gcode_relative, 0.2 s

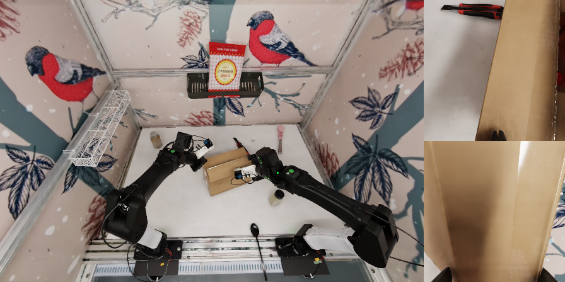R 314 -113 190, 70 26 -66, 62 22 75, 68. L 343 103 176, 36 -58 -73, -86 -51 -2, 0. Camera -118 70 874, 64 0 -77, -2 -100 -1

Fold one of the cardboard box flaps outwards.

T1 G91 G1 X-3.0 Y-1.2 Z-1.9 A0.3 B-1.3 C-0.3 S63.3
